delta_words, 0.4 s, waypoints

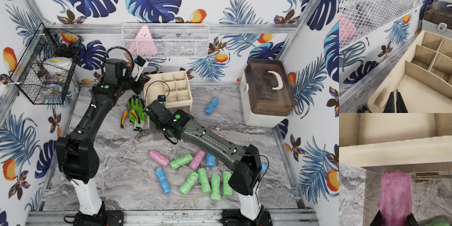R -38 735 441, -21 80 56, 98 16 15, 26. L -93 648 617, 64 43 63, 69 3 -72, 5. Camera 944, 1 83 56, 100 -1 0

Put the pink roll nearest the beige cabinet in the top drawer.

R up 4 tipaway 1 tipleft 2 open 13 L left 4 down 26 near 6 tipnear 6 ccw 1 tipleft 2 open 1
